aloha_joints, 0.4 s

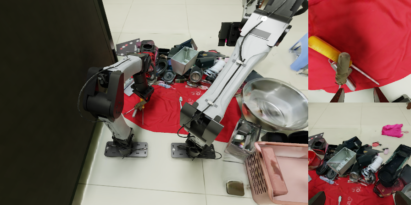R joints -40 69 105 -71 -35 -22, 262 -253 434, 88 0 -48, 0 -100 -1, 92. L joints -15 85 61 -65 5 26, 238 78 98, 0 -8 -100, -66 -75 6, 40. Camera -251 0 730, 59 4 -81, 3 -100 -2
[-0.260, 1.480, 1.069, -1.140, 0.080, 0.463, 0.44, -0.704, 1.208, 1.825, -1.243, -0.602, -0.382, 1.00]

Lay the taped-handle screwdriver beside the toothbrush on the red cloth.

[-0.185, 1.495, 1.086, -1.136, 0.036, 0.705, 0.44, -0.704, 1.208, 1.825, -1.243, -0.602, -0.382, 1.00]
